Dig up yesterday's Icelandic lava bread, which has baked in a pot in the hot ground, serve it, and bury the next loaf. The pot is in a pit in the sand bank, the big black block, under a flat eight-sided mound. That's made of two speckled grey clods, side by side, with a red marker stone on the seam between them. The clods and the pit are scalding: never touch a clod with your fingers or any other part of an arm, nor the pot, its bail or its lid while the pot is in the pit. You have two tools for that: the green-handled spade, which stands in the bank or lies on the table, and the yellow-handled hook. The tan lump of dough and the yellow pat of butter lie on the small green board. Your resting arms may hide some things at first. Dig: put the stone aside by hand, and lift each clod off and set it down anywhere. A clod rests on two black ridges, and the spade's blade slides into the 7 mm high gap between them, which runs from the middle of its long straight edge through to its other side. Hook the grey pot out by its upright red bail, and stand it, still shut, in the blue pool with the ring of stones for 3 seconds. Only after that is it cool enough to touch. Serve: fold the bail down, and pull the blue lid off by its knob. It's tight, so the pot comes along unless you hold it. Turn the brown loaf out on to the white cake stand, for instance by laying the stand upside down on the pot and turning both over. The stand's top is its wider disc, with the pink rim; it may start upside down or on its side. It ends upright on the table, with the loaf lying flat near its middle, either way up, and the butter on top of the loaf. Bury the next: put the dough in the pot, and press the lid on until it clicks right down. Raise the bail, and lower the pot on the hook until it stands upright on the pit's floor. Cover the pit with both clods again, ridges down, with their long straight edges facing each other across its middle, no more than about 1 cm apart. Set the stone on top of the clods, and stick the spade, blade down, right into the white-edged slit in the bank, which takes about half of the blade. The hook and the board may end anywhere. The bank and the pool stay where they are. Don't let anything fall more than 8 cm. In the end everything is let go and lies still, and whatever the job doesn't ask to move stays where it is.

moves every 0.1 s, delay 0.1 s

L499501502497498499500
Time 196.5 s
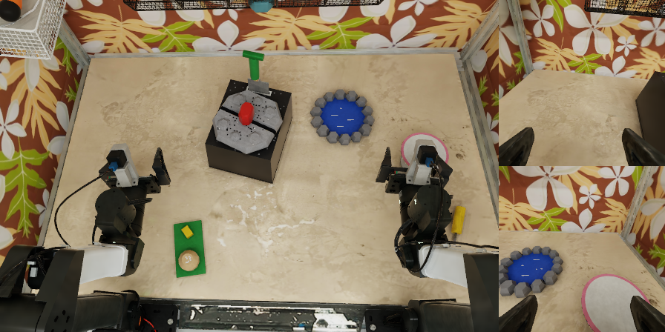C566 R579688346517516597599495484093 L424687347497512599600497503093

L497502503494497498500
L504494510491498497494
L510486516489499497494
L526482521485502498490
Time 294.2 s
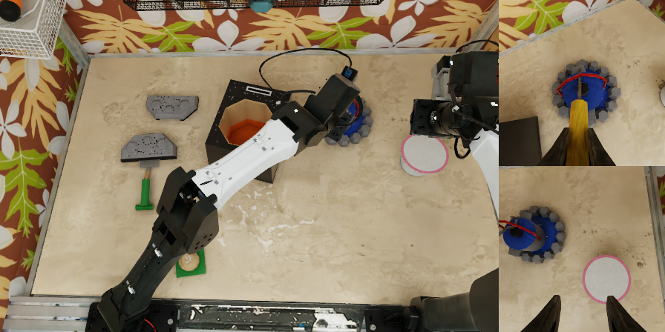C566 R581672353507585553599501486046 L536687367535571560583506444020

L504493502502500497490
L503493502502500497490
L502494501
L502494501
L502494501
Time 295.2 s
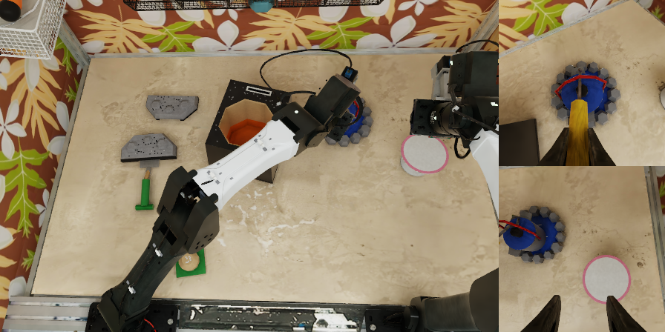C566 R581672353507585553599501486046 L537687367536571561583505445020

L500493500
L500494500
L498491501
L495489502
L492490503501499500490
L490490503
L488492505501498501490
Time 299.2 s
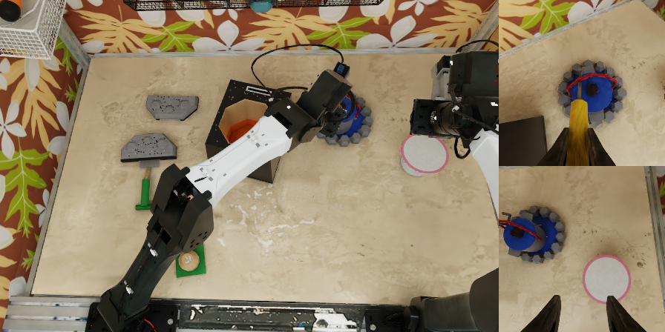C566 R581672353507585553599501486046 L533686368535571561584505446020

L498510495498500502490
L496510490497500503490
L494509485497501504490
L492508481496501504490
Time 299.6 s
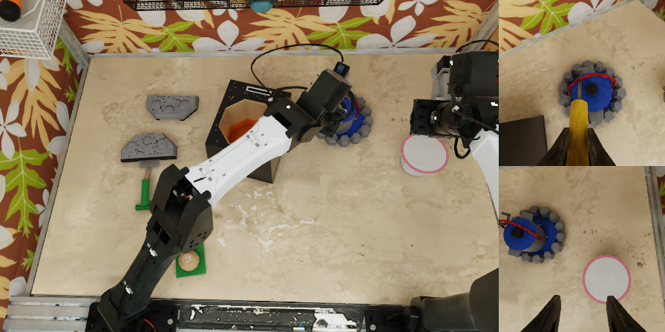C566 R581672353507585553599501486046 L532686368535572560584505446020

L492508479496501505490
L493508479496502504490
L494512484497501504490
L495515489497500504490
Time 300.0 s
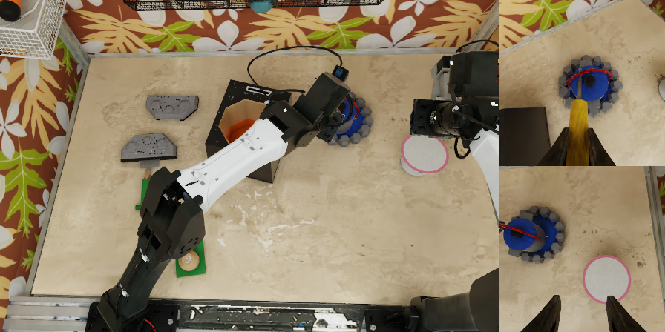C566 R581672353507585553599501486046 L530683363535573559583505444020

L498516494497500504490
L499516495497500503490
L498516496497500503490
L498516496497500503490
L498516496497500503490
L499515496498500503490
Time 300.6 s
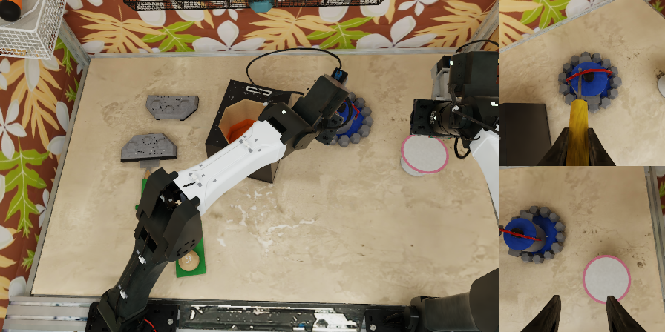C566 R581672353507585553599501486046 L530684362535574558583505444020

L499513497498500503490
L499510498
L499507500
L498507501
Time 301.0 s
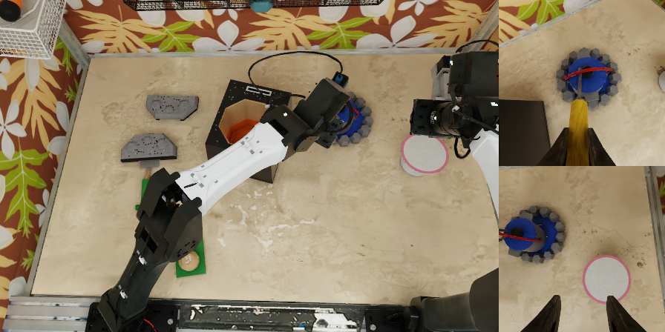C566 R581672353507585553599501486046 L530685361534575557582506443020

L498507501
L498506501
L498506501
L499505502
L499504502
L499502501
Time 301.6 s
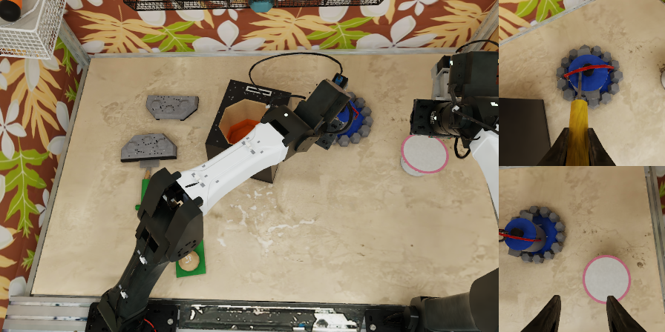C566 R581672353507585553599501486046 L529687360533576557582507443020

L500498501
L500496501
L500496501
L501496501
L501496501
L501496501
L501496501
L501496501
L499497495
L497497490499501500490
L494497486499501501490
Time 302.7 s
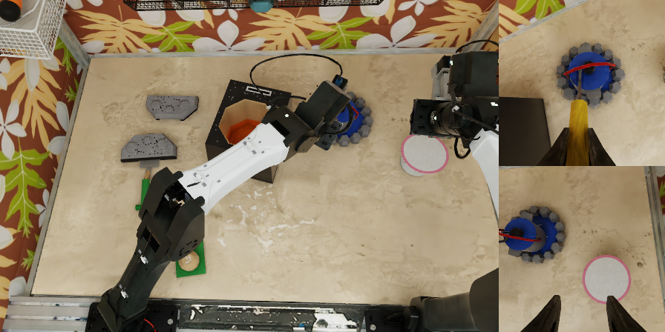C566 R581672353507585553599501486046 L529689360532576556582507444020

L493493481499502501490
L491491477498502502490
L491489476498503501490
L493489482
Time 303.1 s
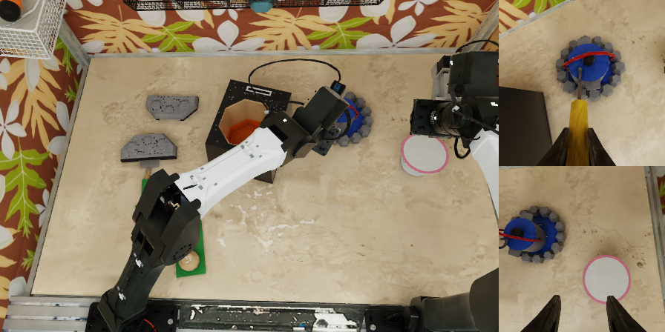C566 R581672353507585553599501486046 L527689356531578555581508442020

L495488488
L498487493
L498489493
L498489493
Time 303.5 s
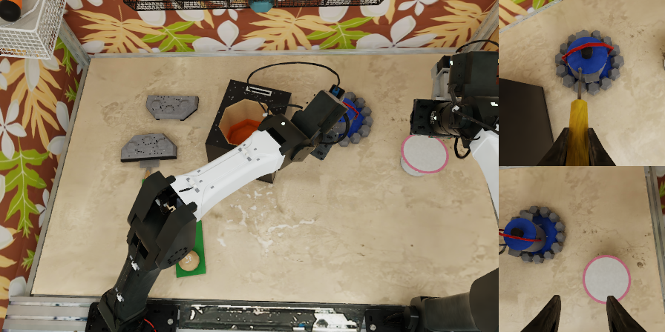C566 R581672353507585553599501486046 L526689355531578554581508442020

L498489493
L499489495
L501492496
L501498497
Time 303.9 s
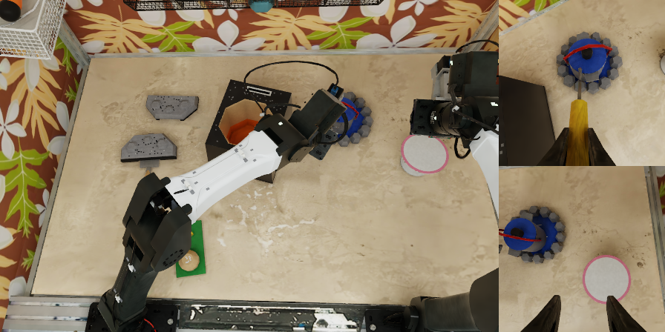C566 R581672353507585553599501486046 L525685354532577555581508442020

L501503498
L500505498
L500504500
L500503500
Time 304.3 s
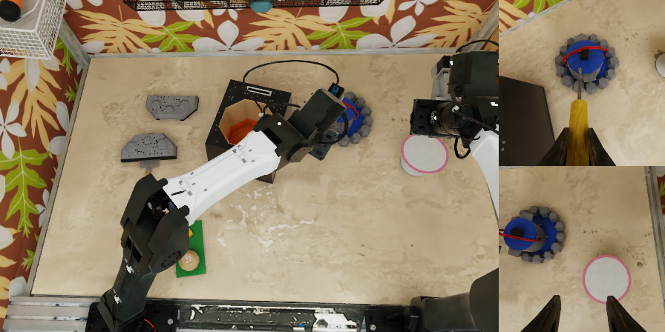C566 R581672353507585553599501486046 L526685353533577554581507441020

L500502501
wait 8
L499490497501501499490
L498479493503502498490
L499469489504504496490
L500459485505506494490
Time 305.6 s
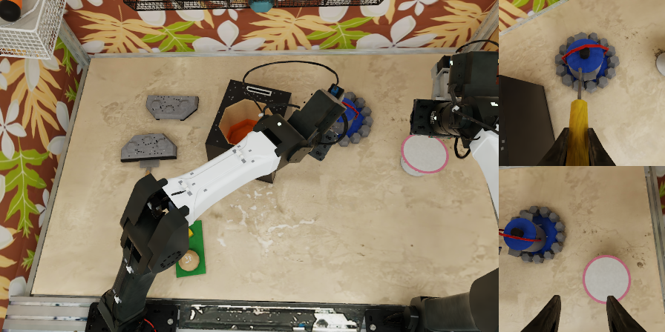C566 R581672353507585553599501486046 L525685352533578554580507441020

L507463483506508491490
L513474483506510489490
R499502507501505500494 L517493480506513488490
R498504514503509500494 L521505478506515487490
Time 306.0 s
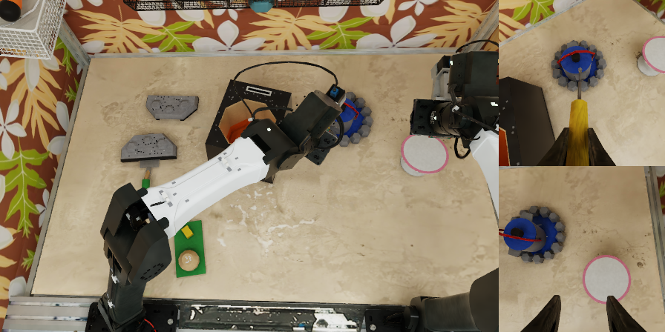C566 R581672353507585553599501486044 L526679346542573553575504434020

R488511520502514501480 L526509467508521482490
R478516523502517502483 L532504458512526476490
R462518527502518502483 L530500448514529472490
R455515530504519502491 L529495443516530471490
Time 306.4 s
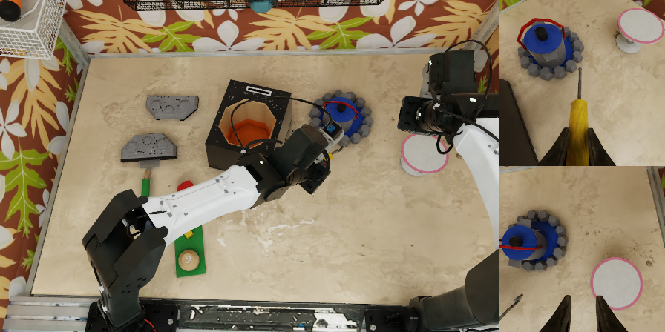C566 R576677357511586551597502476023 L527692333555571544563499422019

R449514531506518502491 L523491440517530470490
R448515529507517502495 L518487437517530470490
R449520525507515502500 L513483433517531470490
R448523523507514502500 L509478431518531469490
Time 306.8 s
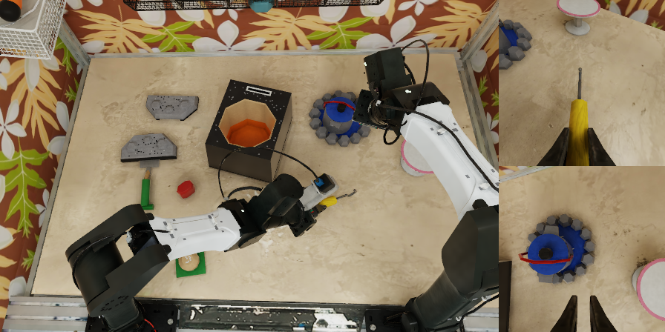C566 R554685366515585551594505465013 L526705309579555526535494406019

R459529517504509500500 L509472430518531467490
R469532512501504499500 L508469429518531466490
R486521508501503498500 L510477444515525472490
R496508507502503498500 L508491456511519479490
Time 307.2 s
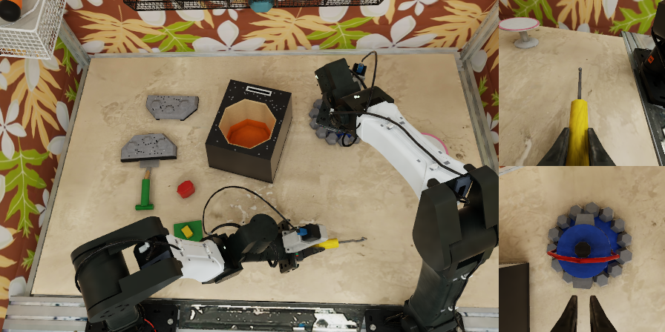C566 R541696369515586549593505463013 L526705287594534505505499400019

R501499506503503498500 L505507473507512488490
R502497506503502499500 L502518482504508495490
R502498505502502498500 L501519490503505498490
R501498504502502498500 L500516495502503500490
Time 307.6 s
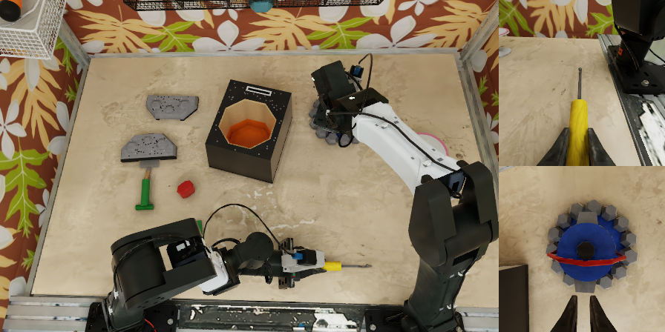C566 R541696370516585550592506462013 L526712281595530498497502400019

R500498503 L501512497501502500490
R502501502 L503510498500502500490
R501502501 L503506498
R500503500 L504501499501501497490
